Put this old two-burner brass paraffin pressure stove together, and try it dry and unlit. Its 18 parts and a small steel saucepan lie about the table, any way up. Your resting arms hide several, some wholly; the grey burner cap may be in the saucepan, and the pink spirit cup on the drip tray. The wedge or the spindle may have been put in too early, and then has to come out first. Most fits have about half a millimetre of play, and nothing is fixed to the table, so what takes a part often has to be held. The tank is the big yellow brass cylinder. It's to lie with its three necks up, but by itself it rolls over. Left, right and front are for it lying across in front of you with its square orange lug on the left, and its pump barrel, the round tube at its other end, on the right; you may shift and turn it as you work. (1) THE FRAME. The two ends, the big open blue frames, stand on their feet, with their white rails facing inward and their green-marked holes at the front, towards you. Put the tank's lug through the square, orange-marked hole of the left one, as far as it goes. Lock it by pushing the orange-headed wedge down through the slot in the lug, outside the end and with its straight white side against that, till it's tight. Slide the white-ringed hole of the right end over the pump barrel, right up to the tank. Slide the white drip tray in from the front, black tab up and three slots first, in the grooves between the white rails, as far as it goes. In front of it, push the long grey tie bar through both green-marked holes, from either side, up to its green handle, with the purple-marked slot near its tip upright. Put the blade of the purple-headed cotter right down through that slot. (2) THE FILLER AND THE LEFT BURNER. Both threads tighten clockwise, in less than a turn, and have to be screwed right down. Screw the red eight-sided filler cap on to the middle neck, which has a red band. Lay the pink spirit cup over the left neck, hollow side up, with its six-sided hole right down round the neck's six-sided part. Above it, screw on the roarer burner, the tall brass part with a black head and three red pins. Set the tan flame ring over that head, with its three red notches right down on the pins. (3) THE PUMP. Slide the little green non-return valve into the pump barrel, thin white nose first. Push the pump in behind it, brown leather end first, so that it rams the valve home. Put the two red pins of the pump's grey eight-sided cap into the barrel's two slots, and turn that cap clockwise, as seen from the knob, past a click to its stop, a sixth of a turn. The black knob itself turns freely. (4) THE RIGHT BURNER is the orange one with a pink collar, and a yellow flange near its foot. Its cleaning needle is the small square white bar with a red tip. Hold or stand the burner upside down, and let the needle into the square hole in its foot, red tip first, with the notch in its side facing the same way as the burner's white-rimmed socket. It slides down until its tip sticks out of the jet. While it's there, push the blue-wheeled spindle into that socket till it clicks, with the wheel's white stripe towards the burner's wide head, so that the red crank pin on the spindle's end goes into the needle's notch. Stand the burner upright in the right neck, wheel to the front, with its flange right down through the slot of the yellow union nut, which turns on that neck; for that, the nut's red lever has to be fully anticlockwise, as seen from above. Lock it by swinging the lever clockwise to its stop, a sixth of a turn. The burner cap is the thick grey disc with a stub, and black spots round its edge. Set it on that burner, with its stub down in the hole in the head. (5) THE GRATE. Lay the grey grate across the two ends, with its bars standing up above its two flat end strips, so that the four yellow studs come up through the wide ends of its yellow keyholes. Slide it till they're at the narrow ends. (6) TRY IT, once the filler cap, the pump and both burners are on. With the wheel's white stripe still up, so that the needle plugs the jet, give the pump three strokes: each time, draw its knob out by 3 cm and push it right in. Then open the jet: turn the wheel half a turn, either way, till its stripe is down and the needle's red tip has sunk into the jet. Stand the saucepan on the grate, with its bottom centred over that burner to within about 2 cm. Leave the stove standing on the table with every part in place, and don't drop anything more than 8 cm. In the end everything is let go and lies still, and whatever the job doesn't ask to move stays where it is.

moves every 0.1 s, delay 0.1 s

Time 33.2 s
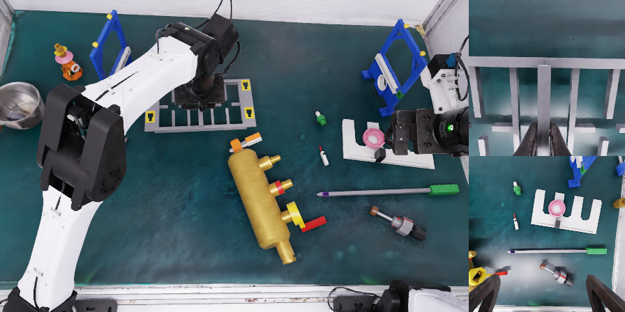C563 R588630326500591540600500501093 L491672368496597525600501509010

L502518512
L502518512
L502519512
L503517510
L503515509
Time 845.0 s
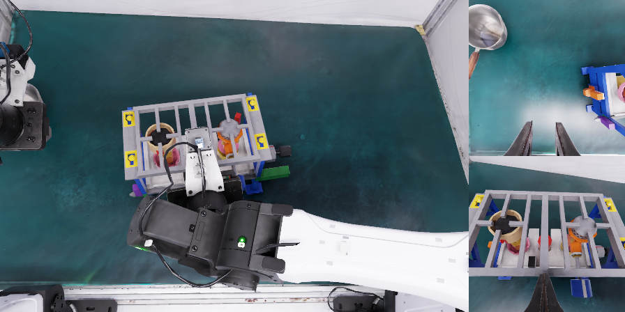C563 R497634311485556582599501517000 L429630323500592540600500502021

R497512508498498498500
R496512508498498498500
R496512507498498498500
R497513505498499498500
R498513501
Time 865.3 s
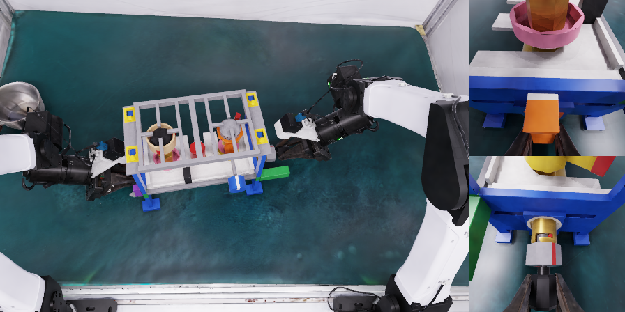C563 R536674339425564486482500598025 L460676324583553516519500402021

R489493495499498506490 L508498499500502496490
R489493495499498506490 L508497499500502496490
R489493495499498505490 L508498499500502496490
R489493495499498505490 L508498499500502496490
R489493495499498505490 L508497499500502496490
R489493495499498505490 L508497499500502496490
R489493495499498505490 L508498499500502496490
R489493495499498505490 L508498499500502496490
R489493495499498505490 L508498499500502496490
R498494497499499504490 L506498499500502497490
R506496499499499504490 L505500499500501498490
R506496499499499504490 L505500499
R512496500499499503490 L504500499
R516497501498500502490 L502501499
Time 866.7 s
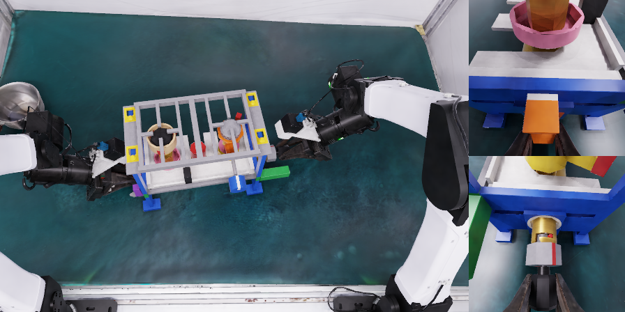C563 R536674339425564487482499598024 L461676325583553516519500402021

R519498501 L501501499499500499490
R518498501
R520499502499500500490 L499502499
R522500502 L498502499
R523500503 L498503499
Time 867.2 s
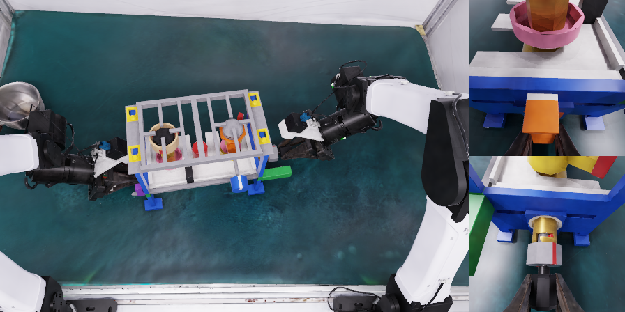C563 R538674339423562485481500598024 L462676325583553516519500402021

R525500504499501498490 L497503498
R525501504499502497490 L497503498499500500490
R524502504498502497490 L497503498
R521502503498502497490 L497503499
R518501503498502496490 L497503499
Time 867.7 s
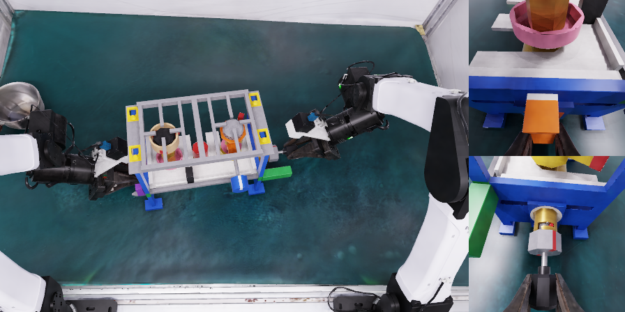C563 R541674340423562485480498598024 L462676325583553516519500402021

R516501502498502496490 L497503499
R516501502498502496490 L497503499
R516501502498502496490 L497503498
R516502502498502496490 L497503499
R514502502498502497490 L497503498
R509502502 L498503498
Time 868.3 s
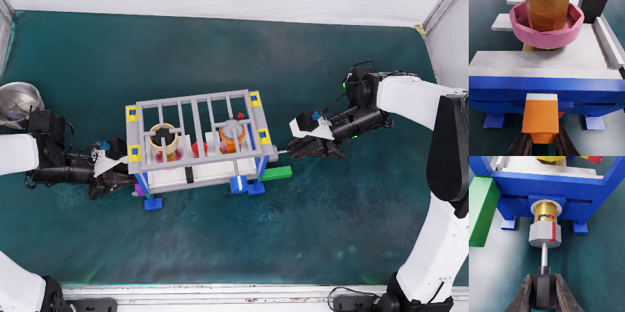C563 R544673340424563486481500598024 L461676325583553516518500402021

R504502501 L499503498
R502502501 L499503498
R501503501 L499503498
R501502501 L499503498
R501502501 L499503498
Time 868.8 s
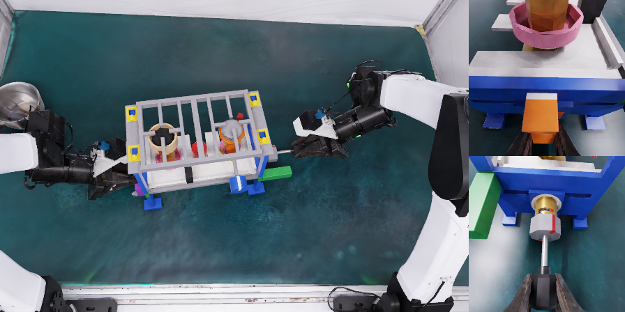C563 R545673340424563485482501598024 L461676325584552515518500402021

R501502501 L499502498
R501502501 L499502498
R501502501 L499502498
R501502501 L499502498
R501502501 L499502498
R501502501 L499502498
R502502501 L499502498
R502502501 L500502498
R503502501 L500502498
R504502501 L499502498
R505502501 L500502499
R505502501 L500502499
R504501501 L499502499
R504501501 L499502499
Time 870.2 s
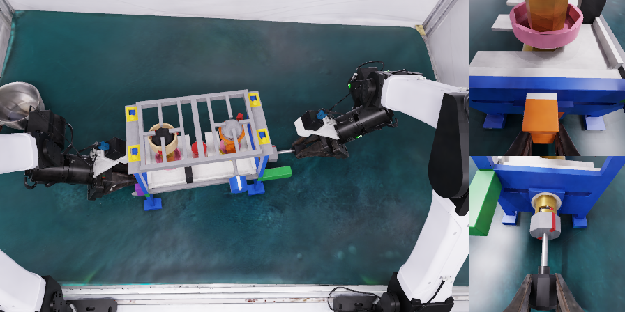C563 R546674340424563485482500598024 L461676325584552515518500402021

R503501501 L500502499
R503501501 L500502499
R503501501 L499502499
R503501501 L499502499
R502501501 L500502499
R502500501 L499502499
R502501501 L500502499
R502501501 L500502499
R502501501 L500502499
R502501501 L500502499
R502500501 L500502499
L499502499
L500502499
L499502499
R492499498 L501501499
R482498496500499501490 L502500498500500500490
R472497494 L503500498
R464496492500498503490 L504499498500501499490
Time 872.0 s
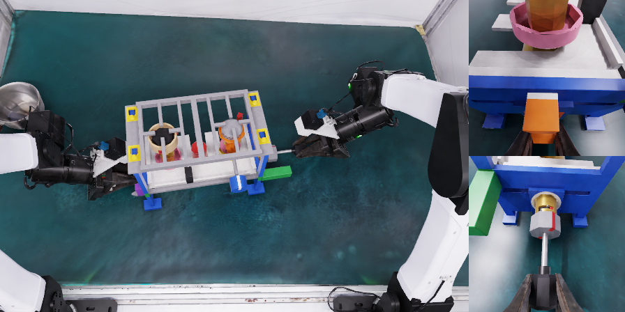C563 R546674340424563485482502598024 L461676325584552516518500402021

R456494490501498504490 L505498499
R450493487501497506490 L506497499501502498490
R458493488500497506490 L506497499501502498490
R470493490500498506490 L506497499501502498490
R479493491499498506490 L506497499501502498490
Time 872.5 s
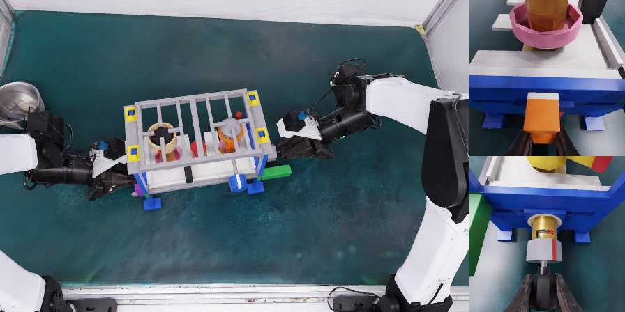C563 R537674339425565485482501598024 L461676325584552516519499402021

R481493491500498506490 L506497499501502498490
R491494494500498505490 L505498499
R501496496500498504490 L503499499501501500490
R511497498500499503490 L501500500
R518498500 L500501500
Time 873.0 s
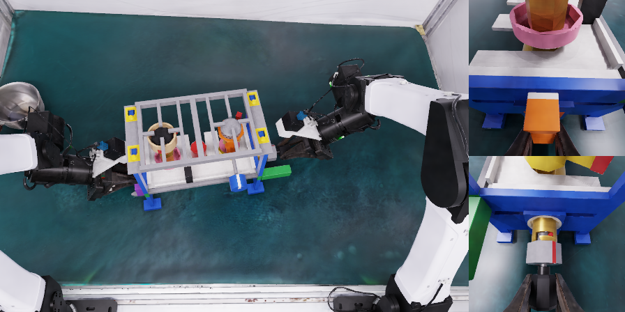C563 R537674340425564486482501598024 L461676325584552516519499402021

R526499501499499501490 L499501500500500501490
R528500502 L498502500
R518500500 L499502500
R509500499 L499502500
R503499498 L499502500
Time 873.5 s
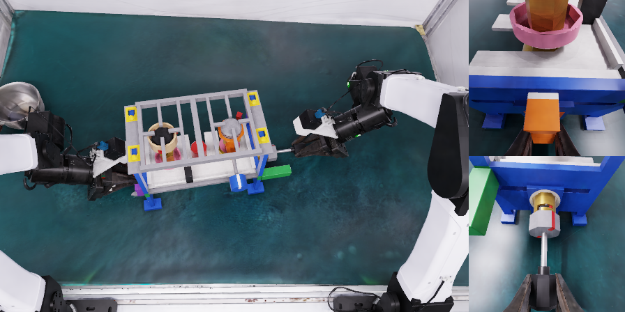C563 R545674341424564486482500598024 L461676325584552516519499402021

R504499497 L499502500
R494498495 L500501499
R484497493498500502490 L501500499
R475496491498499502490 L503500499501501500490
R466495489499499503490 L503499499
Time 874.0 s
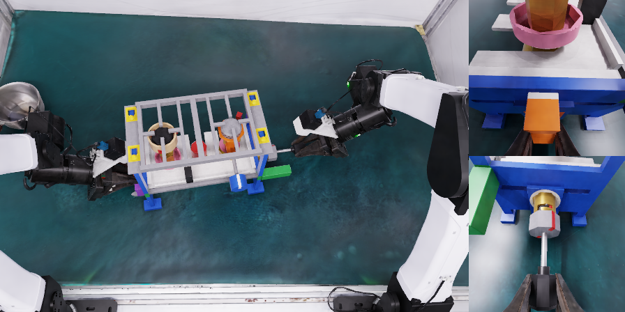C563 R545674341424564486482501598024 L461676325584552516519499402021

R459494488500498504490 L504498499501501499490
R455493488500497505490 L504497499
R465493489499498506490 L504498499
R475493491499498506490 L504498500
R482493492499499505490 L504497500
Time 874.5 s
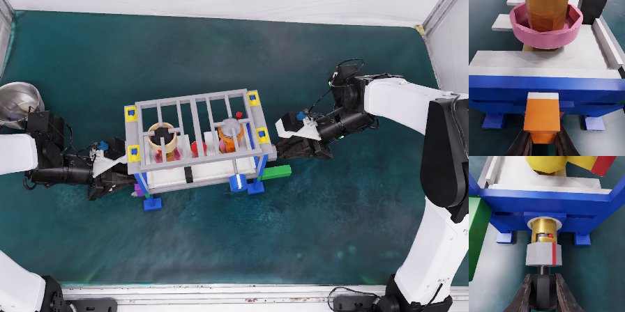C563 R537674339425564485482501598024 L461676325584552516519499402021

R483493492500498505490 L504497500
R493494494500498505490 L503498500
R502495496500498504490 L501499500
R512497498500499503490 L500500500501501500490
R520498500500499502490 L500501500501500501490
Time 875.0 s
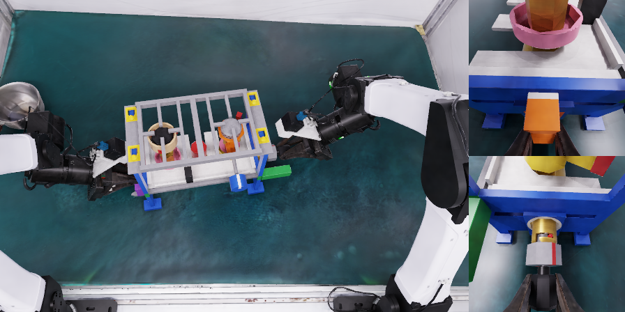C563 R537674339425564486482500598024 L461676325584552516519499402021

R528499501499500501490 L498501500
R531500502498500500490 L497502500500500502490
R522500501 L498502500
R512500499 L498502500
R505500498 L498502500
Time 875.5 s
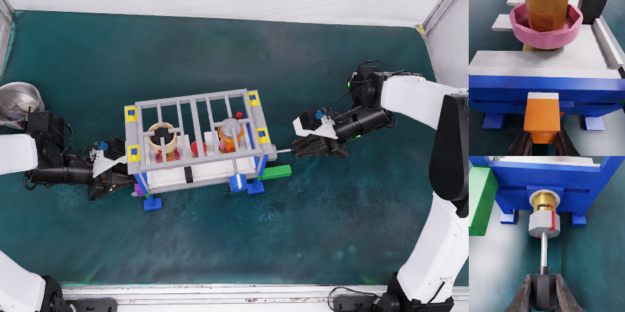C563 R545674341424564487483499599024 L461676325584552516519499402021

R504500498 L498502500
R494499496 L499501500
R484497493497499502490 L501500500500501501490
R485497493498499502490 L500500500
R479496493498499502490 L500500500
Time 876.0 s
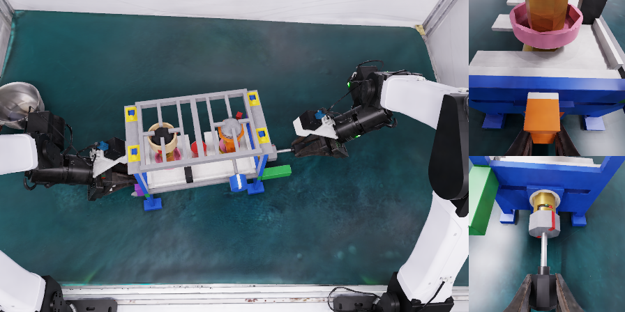C563 R545674341424564487483500598024 L461676325584552516519499402021

R474496492499498503490 L501499500501501500490
R471495491499498504490
R476495492500498503490 L502499500
R479495492500499503490 L502499500
R480494492500499504490 L502498500501501499490
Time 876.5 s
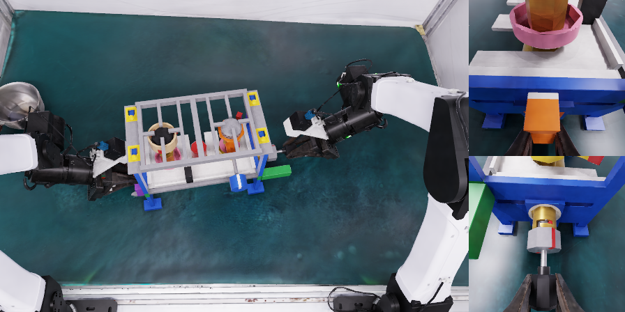C563 R540674340424564486482501598024 L461676325584552516519499402021

R479494492500498504490 L503498500
R478494492499498504490 L503498500
R477493492499498505490 L503498500
R477493492500498505490 L503497500
R478493492500498505490 L503497500
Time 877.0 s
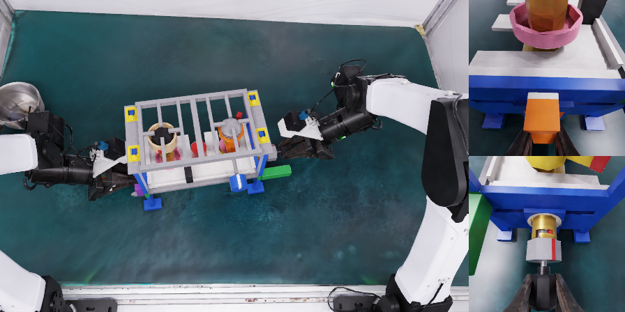C563 R537674340424564486482501598024 L461676325584552516519499402021

R481493492500498505490 L503498500
R483493492499498505490 L503498500
R483493492499498505490 L503498500
R483493492499497505490 L503498500
R483493492499497505490 L503498500
R483493492499497505490 L503498500
R483493493500497505490 L503498500
R483493493500497505490 L503498500
R483493493500498505490 L503498500
R483493493500497505490 L503498500
R483493492500497505490 L503498500
R483493492499497505490 L503498500
R483493492499497505490 L503498500
R491497496500499503490 L503500500
R500500500500500500490 L503502499500500499490
R499500500500500500525 L503502499500500499525
R499500499500500500525 L503502499500500499525
R498500500500500500522 L503501500499500499521
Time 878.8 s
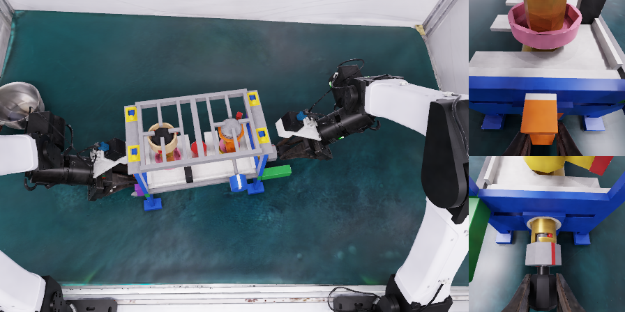C563 R537674340425564487483500599037 L462677324584552515518499402033

R498499497 L497498507
R499499496 L496498508
R498499495 L496498508
R502494496 L492495507
R506490497 L487492506
R509485498 L485490504
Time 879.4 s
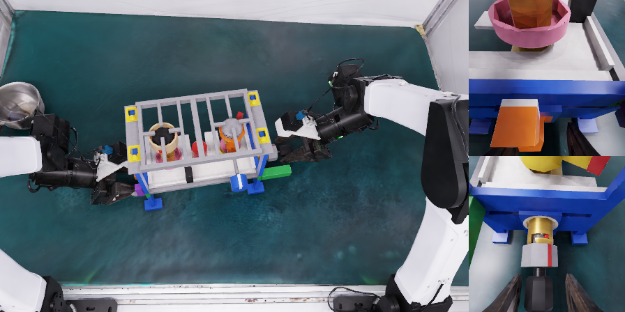C563 R537674340425565487483500599048 L463677323584552513517497401044

R511482501 L483489502
R511482501 L485490500
R511483500 L488490499
R509483499 L489491499
R508482500 L489491499
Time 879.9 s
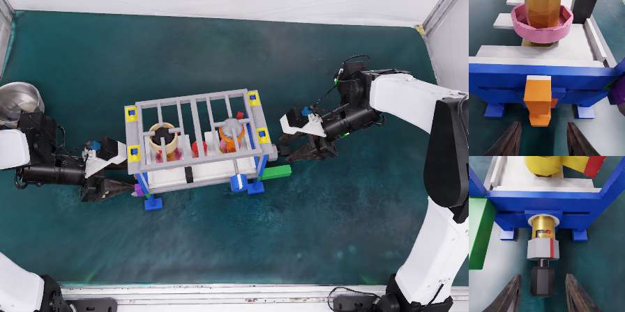C563 R539672340425564485483503598048 L458675323584552514518497402044

R508481502 L489491499
R509481502 L489491500
R507483501 L492493500
R505486500 L494494501
R504488499 L496496501
